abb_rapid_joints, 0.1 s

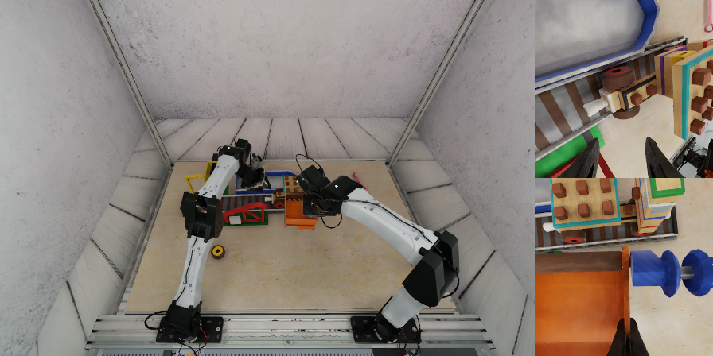R joints 40 96 90 -63 18 38, 327 -102 203, 46 -2 -89, -4 -100 1, 4. L joints -15 144 141 -75 35 -10, 483 72 122, 2 -60 -80, -17 -79 59, 42. Camera -125 54 880, 66 1 -75, 0 -100 -1
T_ROB_R: MoveAbsJ [39.9,95.9,90.2,-63.3,17.9,38.2], vmax, fine, tool0;
T_ROB_R: g_MoveTo 3.7;
T_ROB_L: MoveAbsJ [-14.9,143.7,141.3,-74.9,35.4,-10.1], vmax, fine, tool0;
T_ROB_L: g_MoveTo 42.2;

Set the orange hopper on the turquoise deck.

T_ROB_R: MoveAbsJ [34.9,97.8,89.8,-55.3,15.3,28.7], vmax, fine, tool0;
T_ROB_R: g_MoveTo 0.0;
T_ROB_L: MoveAbsJ [-15.1,143.1,140.8,-75.6,32.6,-36.8], vmax, fine, tool0;
T_ROB_L: g_MoveTo 43.2;
